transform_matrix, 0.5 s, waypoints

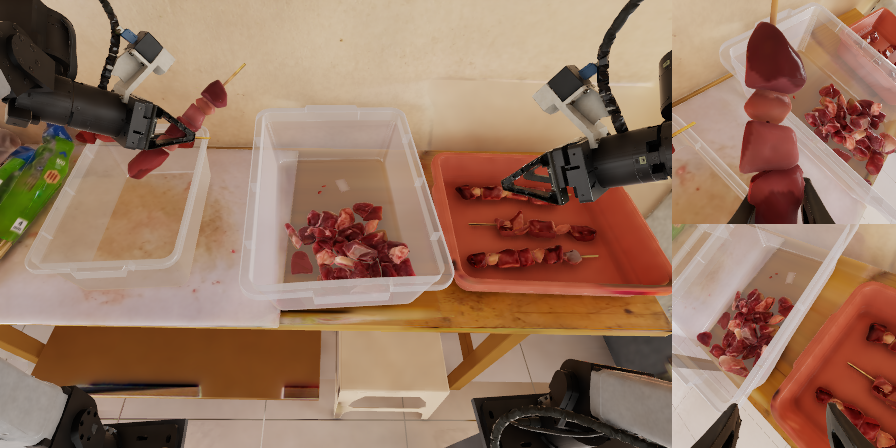R 258 -262 238, 45 56 -69, 55 -79 -27, 60. L 395 209 221, 36 -69 -62, -73 -63 27, 26. Camera -59 11 570, 61 -5 -79, -7 -100 2
right matrix: 0.697 0.554 0.455 0.258 0.259 -0.787 0.561 -0.262 0.668 -0.273 -0.692 0.238; gripper: 0.060
left matrix: 0.581 -0.730 0.360 0.395 -0.357 -0.626 -0.693 0.209 0.731 0.274 -0.625 0.221; gripper: 0.026

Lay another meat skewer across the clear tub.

right matrix: 0.485 0.848 0.215 0.256 0.760 -0.530 0.376 -0.357 0.432 -0.019 -0.902 0.191
left matrix: 0.215 -0.949 0.232 0.416 -0.785 -0.310 -0.537 0.293 0.581 -0.067 -0.811 0.193; gripper: 0.000
